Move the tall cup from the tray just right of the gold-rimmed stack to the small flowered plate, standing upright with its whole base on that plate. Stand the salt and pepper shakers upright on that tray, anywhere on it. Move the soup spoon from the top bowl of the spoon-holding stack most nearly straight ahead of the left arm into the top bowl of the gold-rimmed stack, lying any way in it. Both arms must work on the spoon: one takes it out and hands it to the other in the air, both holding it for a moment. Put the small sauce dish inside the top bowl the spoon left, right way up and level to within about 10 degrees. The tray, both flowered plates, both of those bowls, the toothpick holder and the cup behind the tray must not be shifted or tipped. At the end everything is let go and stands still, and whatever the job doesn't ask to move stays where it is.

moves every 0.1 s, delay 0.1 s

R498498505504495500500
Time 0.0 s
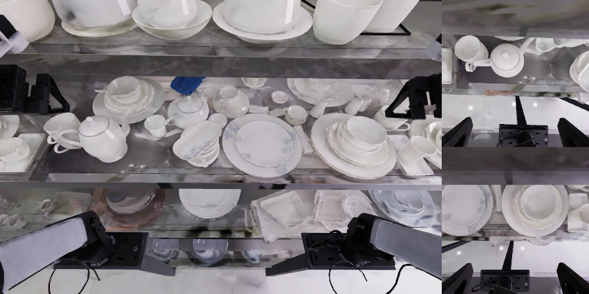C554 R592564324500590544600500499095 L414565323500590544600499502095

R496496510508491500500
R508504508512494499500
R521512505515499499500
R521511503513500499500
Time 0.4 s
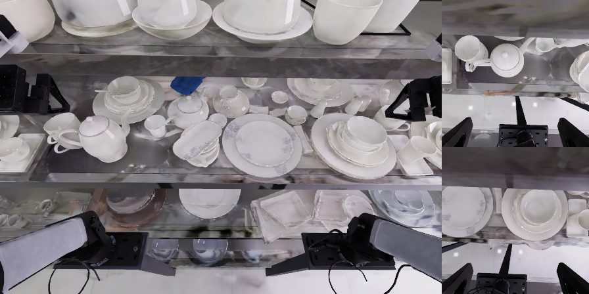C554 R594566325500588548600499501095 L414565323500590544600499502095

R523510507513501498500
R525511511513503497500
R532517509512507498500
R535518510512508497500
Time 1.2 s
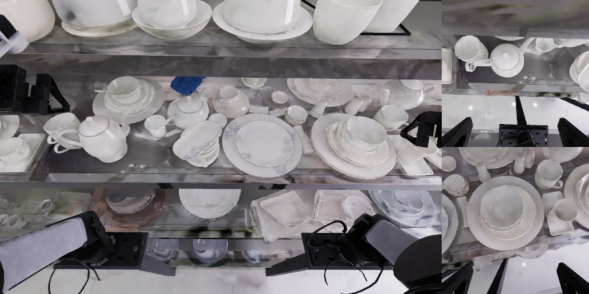C554 R614581323514580558598498480095 L414565323500590544600499502095

R528510515511505496500
R530511516511506496500
R533513516512507496500
R525509514510505498500
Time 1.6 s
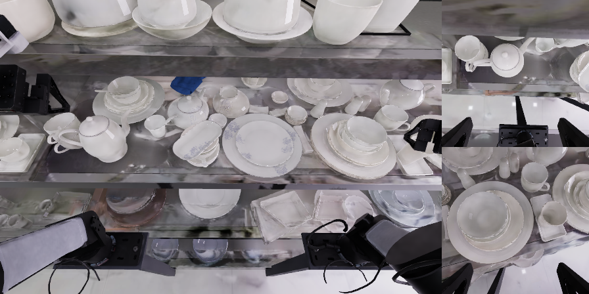C554 R623588325521576561596496472095 L414565323500590544600499502095

R526510514510506498500
R528509516511506496500
R531515515511507497500
R532516515511508497500
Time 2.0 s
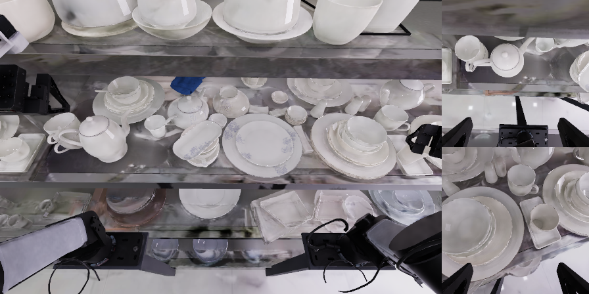C554 R631594328526573563594497465095 L414565323500590544600499502095

R532512515511507496500
R531510515511507495500
R529508514510506495500
R527508513510506496500
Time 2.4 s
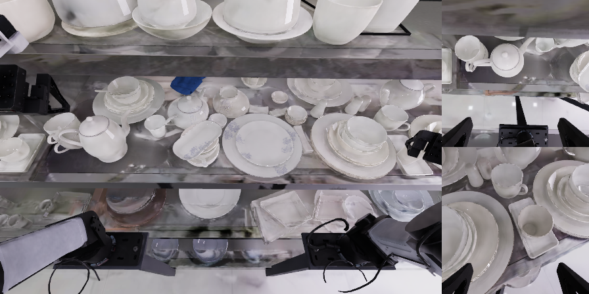C554 R638602330531569565591498458095 L414565323500590544600499502095

R525506512509506496500
R523506511508506496500
R517501508506504496500
R516501507506504496500
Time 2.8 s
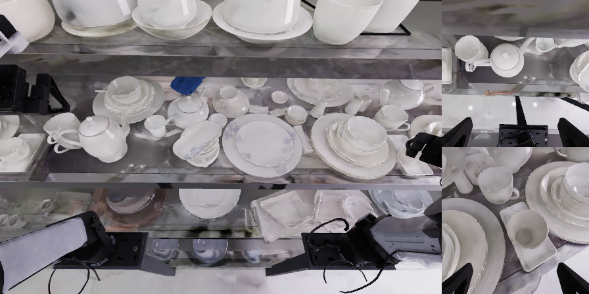C554 R644607333535566566589499454095 L414565323500590544600499502095

R514502506505504497500
R512504505504504498500
R511505504503503499500
R510503504503503498500
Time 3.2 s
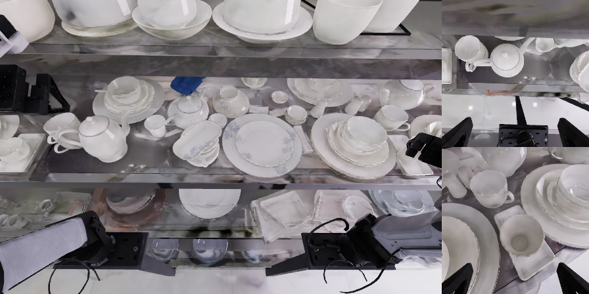C554 R647609334538563567587499451095 L414565323500590544600499502095

R510504503503503498500
R507505502502502499500
R506506502
R504505502502502500500
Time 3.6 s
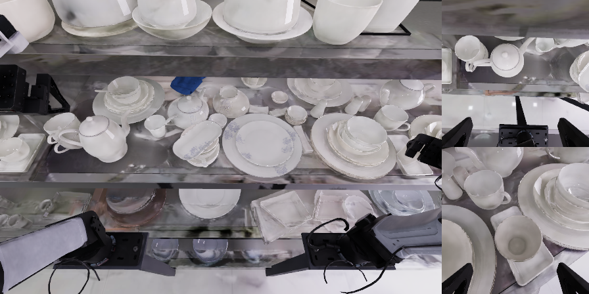C554 R649611335539563567587499450095 L414565323500590544600499502095

R503503501
R503501501
R503499501
R503500501
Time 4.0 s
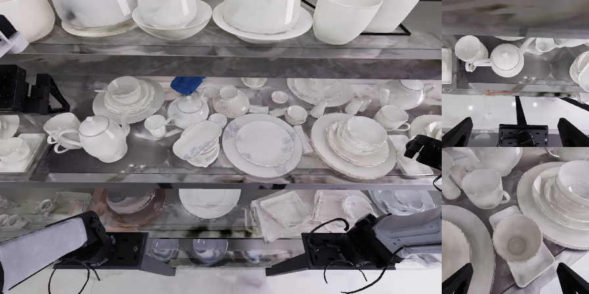C554 R649612335540563567586499450095 L414565323500590544600499502095

R502500501
hold
hold
hold
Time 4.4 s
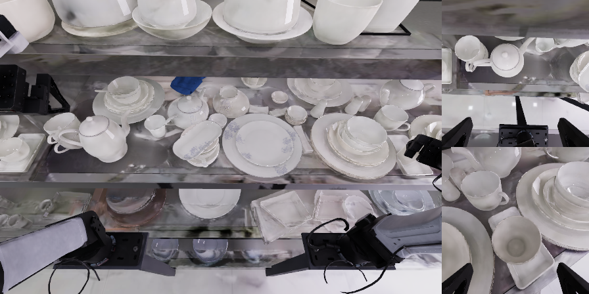C554 R650612335540562567586500449095 L414565323500590544600499502095

hold
hold
hold
R505500501500501499500
R509499502500503498500
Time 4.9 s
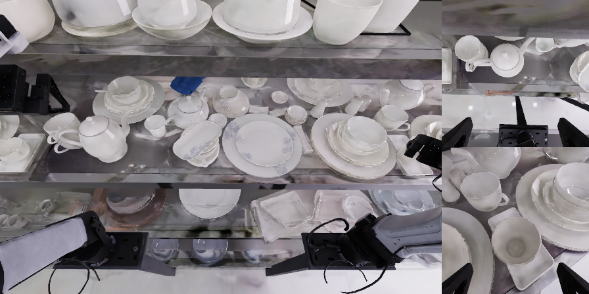C554 R650612335541562567586500449095 L414565323500590544600499502095

R513506510499502499500
R514512518499501499500
R515515523498500500500
R515510527499499499500
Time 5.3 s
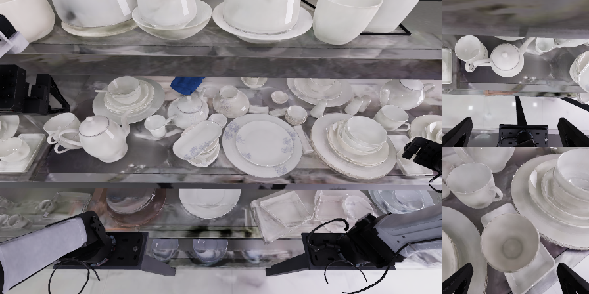C554 R652618337540565564585500447095 L414565323500590544600499502095

R515502525500499498500
R513499522501498498500
R509496516501499498500
R506493511502499498500
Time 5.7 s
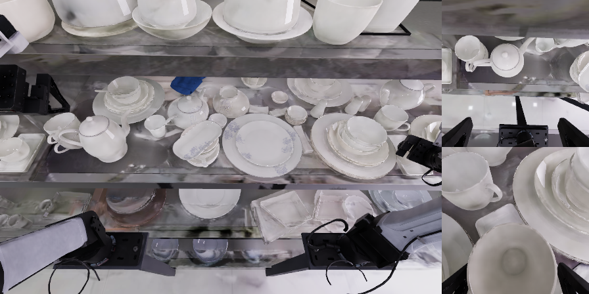C554 R655623342538568563585501447095 L414565323500590544600499502095

R504491508502499497500
R504490508502499497500
R503491507502499498494
R503492507501499498494
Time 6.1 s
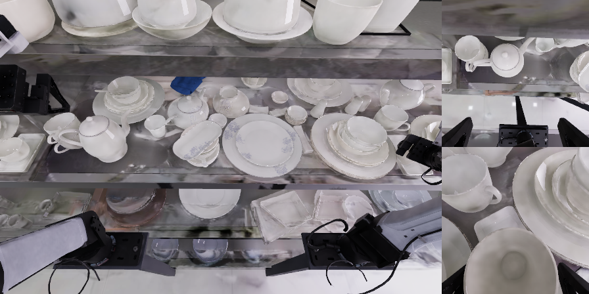C554 R656623343539567563585501447094 L414565323500590544600499502095

R503493506501499498489
R502495504501499499489
R500498501500499500489
R500500500500500500489
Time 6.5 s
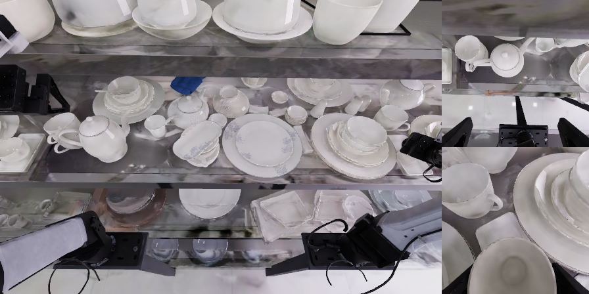C554 R657621344539566564585500448080 L414565323500590544600499502095

R500500500500500500489
R499501500500500500489
R499501500500500500489
R499501500500500500494
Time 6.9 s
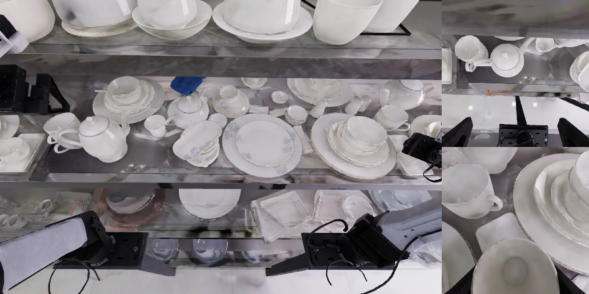C554 R657621345540565564585500448073 L414565323500590544600499502095

R499501500500500500494
R499499500500499501494
R498497501501499501504
R499486503503500500500
R499474505505500499500
R502465506507499497500
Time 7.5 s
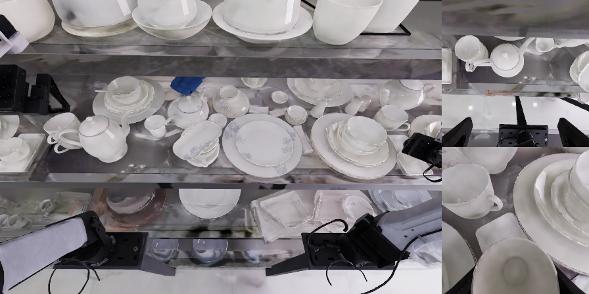C554 R656621345539566564585500448072 L414565323500590544600499502095

R505457508508499494500
R505464507507499495500
R502475505505499497500
R500485503504499499500
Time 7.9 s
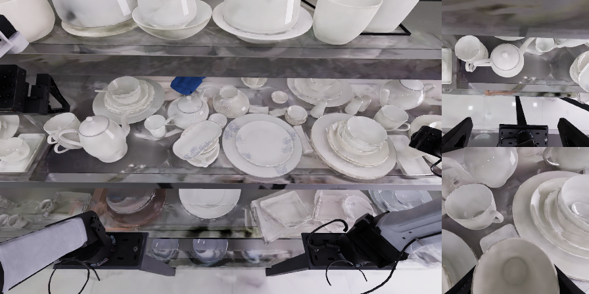C554 R658613346542561567585499447072 L414565323500590544600499502095

R499488502503499499500
R499487503503499499500
R500487503503499498500
R500488503503499498500
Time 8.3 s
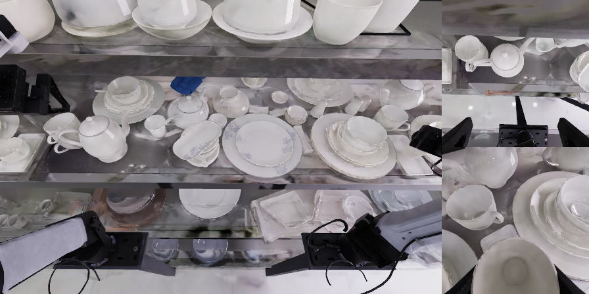C554 R658613346542562567585500447072 L414565323500590544600499502095

R501490503503499498500
R501493502
R501496501
R501498501
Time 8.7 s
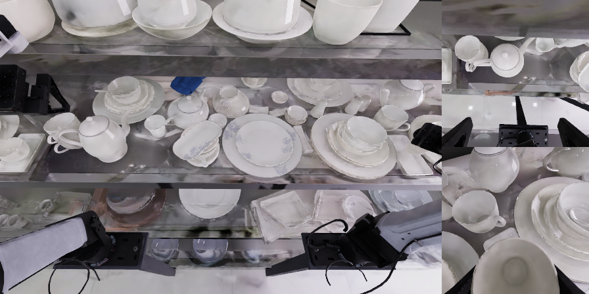C554 R657611346542560569585500448072 L414565323500590544600499502095

R502498500
R502499500
R502498500
hold
hold
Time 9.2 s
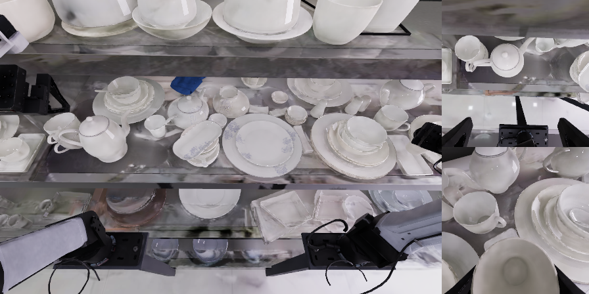C554 R657610346542559569586500448072 L414565323500590544600499502095

hold
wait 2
R496502498499498501500 L499499503502498499500
R491503497498496503500 L499498506504496499500
R482499491497494504500 L498499508508492497494
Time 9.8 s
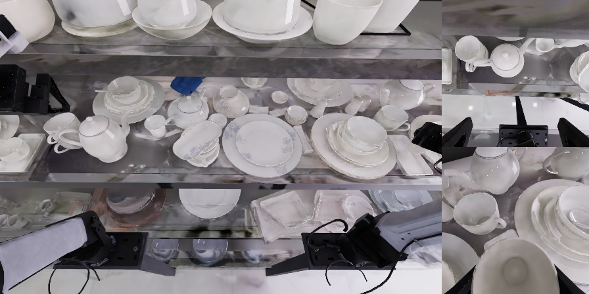C554 R657610347542559569586500449072 L413565323500590544600499503095

R474497485495492505500 L498501509512489496494
R467493478495492504500 L499504507514486495489
R462494473494492505500 L500504508516485495489
R466503476494493506500 L499502508513488496493
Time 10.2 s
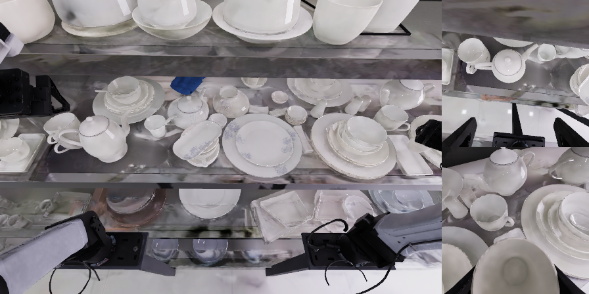C554 R652603344538558572589499454072 L413567324497585552599496513083

R461512474492493509500 L498501510513488496491
R457519472491493511500 L496501511513488496492
R453519470491493511500 L496504510512487496495
R451514470491493509500 L496503510513487497492
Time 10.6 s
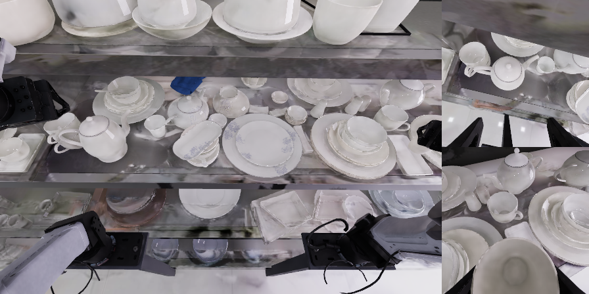C554 R643597338534559573591498459072 L413569325494579561597490523071

R450513471492494509500 L496501511514487497494
R450515471491494510500 L495501511514486497500
R449517471491497510500 L494501512515485496492
R449519471490499510500 L493501513516484496494
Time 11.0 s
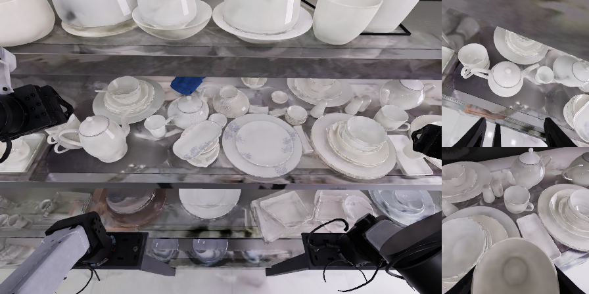C554 R631592331532559574593497463072 L414572326490572568594484531063

R456522475490501510500 L493499512515486497495
R456523481491502508500 L493498514517485496495
R456524487492503507500 L493497516519484496495
R455525493493502506500 L495500517521484495494
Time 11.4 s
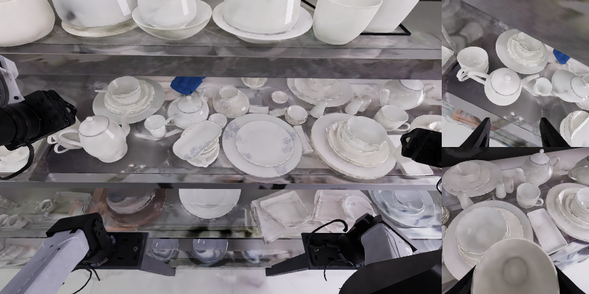C554 R618590326530559575594496466072 L414575329485565575589476539054

R460523497494503505500 L495498518522483494500
R468522501495505504500 L495496520524483493495
R473525504495506504500 L495494521525483492500
R476522508496507503500 L495493521525484492495
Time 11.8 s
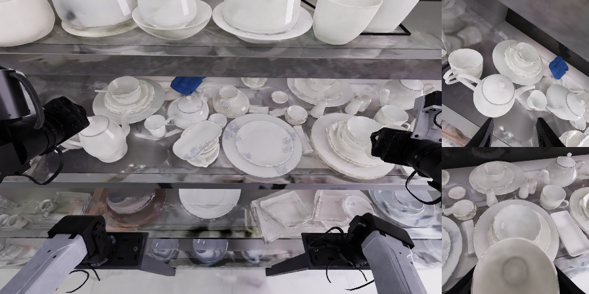C554 R600590329522558579597498475073 L416579333480553582583465543048

R478517512499507503500 L496490521526485492500
R489512511500509501500 L495487517522487493500
R489513512500507501500 L496486515521489494500
R484515514499504500500 L496485515520490494500
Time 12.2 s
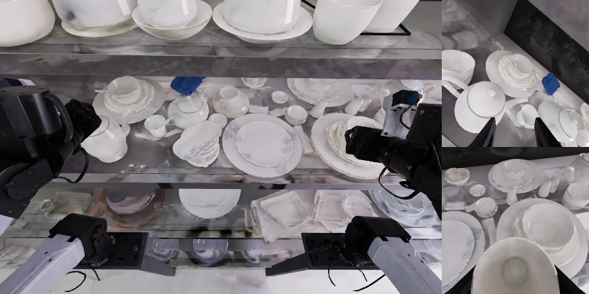C554 R588592333515558580598502480073 L417582338475540588576452544044

R475517516499499500500 L498490515519491494500
R483515513 L498491512515493495500
R484515513499501499500 L499493513514493495500
R480515514499500498500 L499495515515493494500
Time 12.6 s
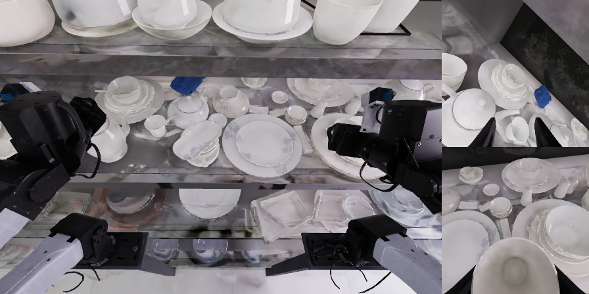C554 R579594337509558581599504486073 L417581342471529591571443541044

R475517515498498498500 L501499515514494495500
R472520516498498498500 L500500517515494494500
R473520516499499498500 L500495518517494494500
R480516513500500498500 L499492515516495495500
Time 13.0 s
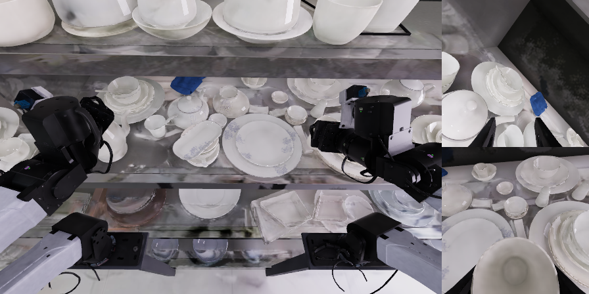C554 R568597342501559581600505494073 L418585347468523592567437539044

R480517514499500497500 L499492517515495495500
R479517515499499497500 L499492518516495495500
R474518518498498496500 L499495520514495495500
R473515519499498497500 L498499520512495496500
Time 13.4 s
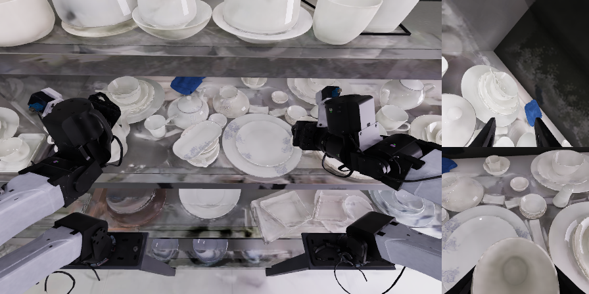C554 R558603346497562578600504501073 L418587353465516592564432536044

R475507521501499498500 L497495518512496496500
R477503523502499498500 L496491516513496496500
R480504522502500498500 L495491515512496496500
R482507521501500497500 L493492514510496497500
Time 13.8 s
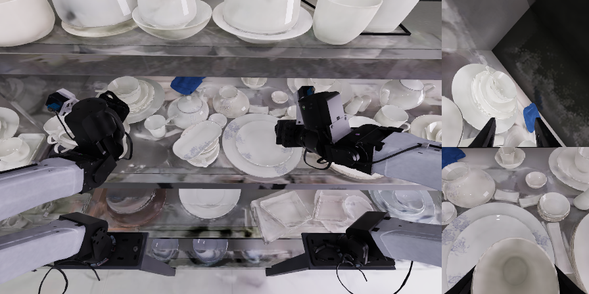C554 R549607352493564576600504506073 L419591360464513592562429534044

R484510518500500497500 L493491514509496497500
R487511517 L493489514509497497500
R493509511 L495486511509497497500
R496512507 L495484512509498498500
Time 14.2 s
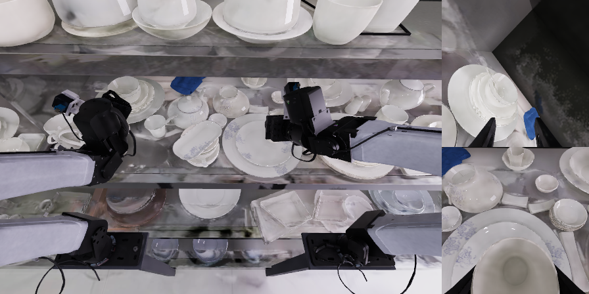C554 R543609357491565576600504508073 L418593364461511591560427534044

R498514505500501497500 L496485512508498498500
R500515504500501497500 L496487511507498498500
R502517501499501496500 L496488510506499498500
R504518499499501496500 L496489509506499498500
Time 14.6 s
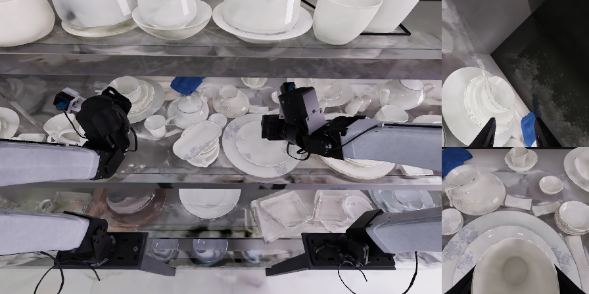C554 R541610360490563577600504509073 L417592367460508591558426532044

R505521497498501496500 L496490509505499499500
R507524495497501495500 L498491509504499499500
R508526493496501494500 L498491508504499499500
R508526493495501494500 L497491508504499499500
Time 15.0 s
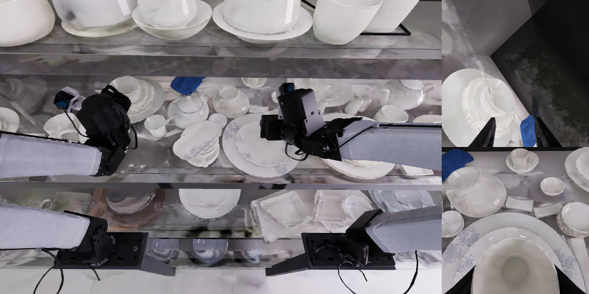C554 R541611360490562578599505509073 L416592368458507591558425532044

R508523494496501494500 L497492506503499499500
R507521494496501494500 L497493505503499499500
R507519494496501494500 L498492504503500499500
R508518494496501494500 L498493504
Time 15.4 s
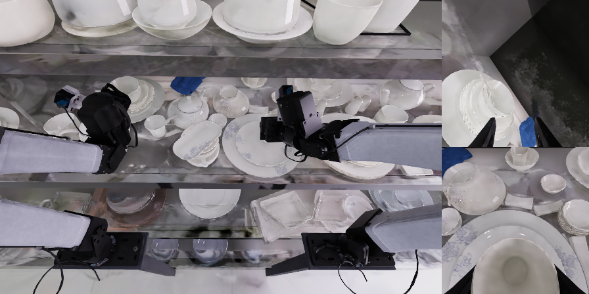C554 R541613360490563577600505509073 L416592369458507590557424532044

R508518494496501494500 L499493504
R508518494496501495500 L499493504
R507516494497502495500 L500494503
R506510496498502496500 L500496502
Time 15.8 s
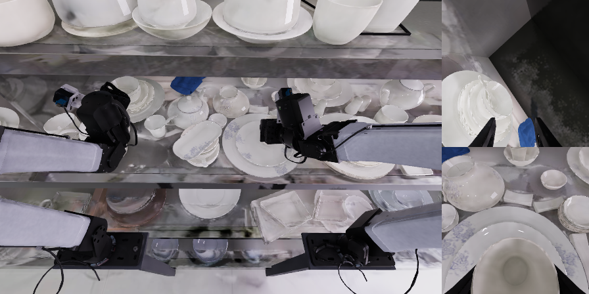C554 R541616359491565576600503509073 L415591370458506590557424531044

R504503499500501497500 L500498501
R503500500
hold
hold
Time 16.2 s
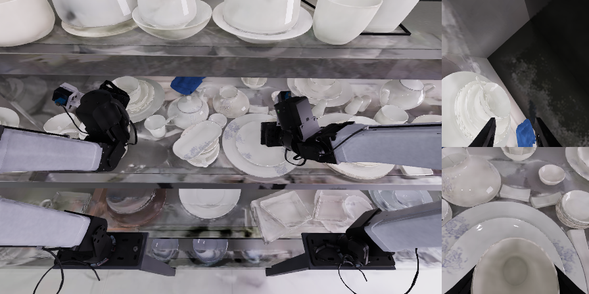C554 R542617359494566575600501508073 L415590370458505591557423530044

hold
hold
hold
hold
R500500499500500500523
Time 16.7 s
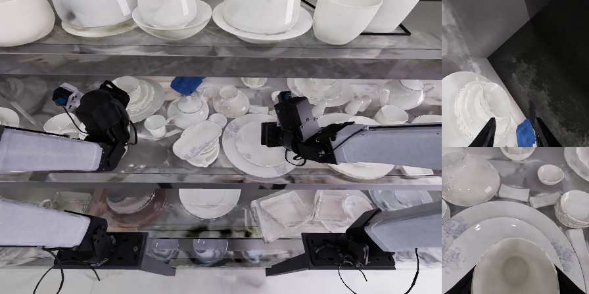C554 R542618359494566575600500508073 L415590370458505591557423530044

R499500500500500501523
R499500500500500501515
hold
hold
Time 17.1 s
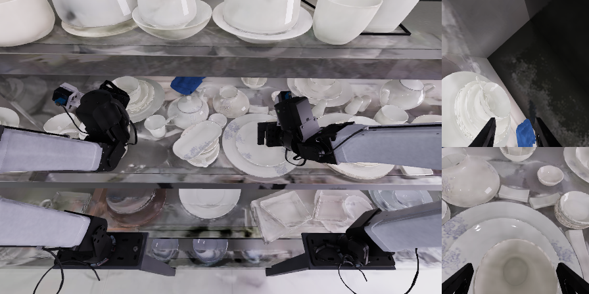C554 R542617359494565576600500507094 L415590370458505591557423530044

hold
R503502495498501499500 L501498502501500500500
R507503492497503498500 L501497504502501500500
R509500482497504498500 L499496511503501499500
R511496473497504498500 L495496517503501499500
R509493465497501498500 L492497521504500498500
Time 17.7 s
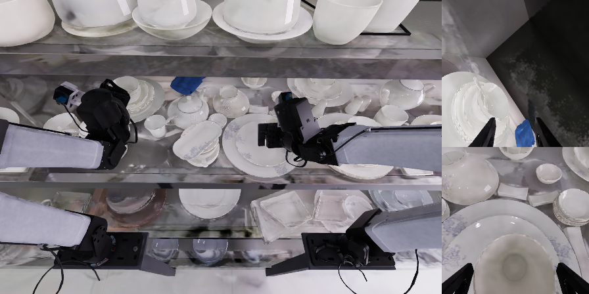C554 R543617356495566575600500507094 L415590372458504591556423529044

R508491462496499497500 L491498523503500498500
R508489467497494498500 L491500522503500497500
R509486473497490498500 L490499521503500497500
R517483490501491500494 L490500518502500497500
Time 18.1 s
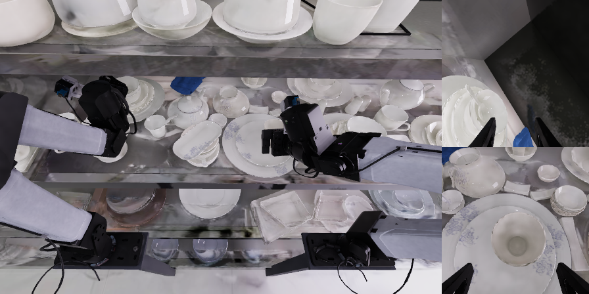C554 R543610347491564576599501511094 L411590380457503590554421529044

R521481504503492501494 L491502515501500497500
R523484512504494501490 L493502512
R523489518505496501489 L494505511500500497500
R522491523507497501489 L494506511
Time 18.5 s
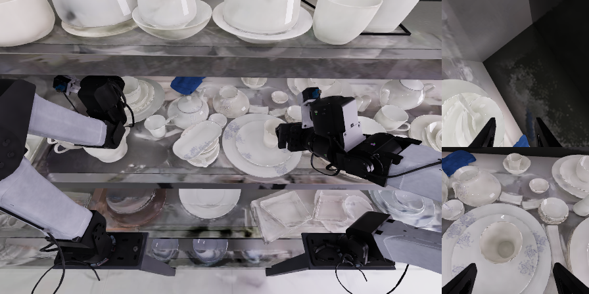C554 R551603348488560579599502514084 L408590385456502590552419528044

R524491528509499502489 L494507511499500497500
R514492522508498502493 L496507508
R512498524507498501489 L496508507498500497500
R514505527506498500490 L496510508497499497500
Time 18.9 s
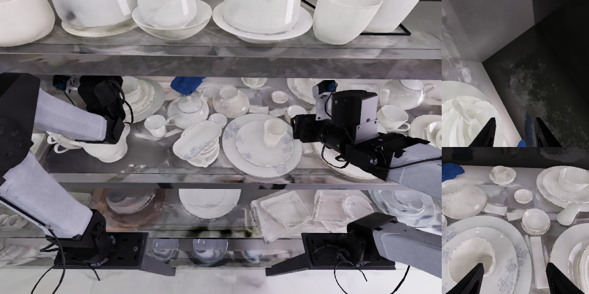C554 R561602355491554583600502510069 L406590388455502589549417527044

R519510529506500500493 L495511509497499497500
R519513531505500500500 L495513510496499496500
R514513533504499500500 L495516509496498495500
R509509530504498500500 L496515507496499496500
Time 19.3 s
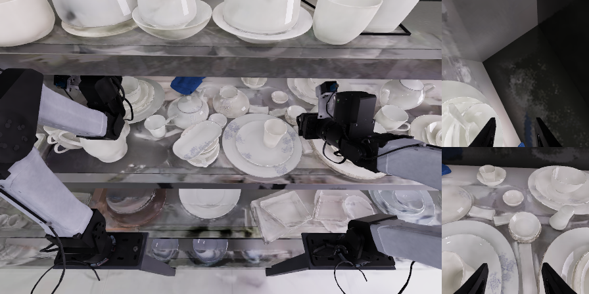C554 R568608363495554584600500506061 L404591391454504589546416527044

R509509532503498500500 L497517507495498495500
R508505537503498500500 L496518507494498494500
R506499533504498500500 L497515506495498495500
R506498534503498500500 L497518505494497494500
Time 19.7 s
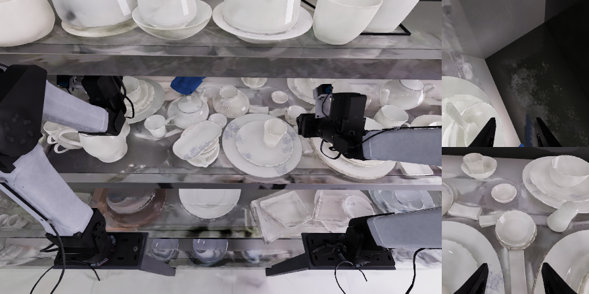C554 R572617370497557582600498505061 L403594394454507588542414529044

R507498535501497500500 L497522504492497492500
R511498539 L498524504491496490500
R512496539499497501500 L498526503490496489500
R514493533499497501500 L499527500488496488500
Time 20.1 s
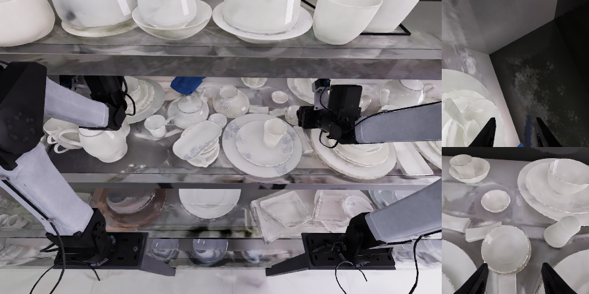C554 R576618382498557582600497505061 L403596397453515587534412533044

R515491530498496501500 L501529498487496487500
R518492522498497502500 L500525494487496488500
R520494517497497502500 L500518491489496489500
R520496511497497502500 L499513489491497491500
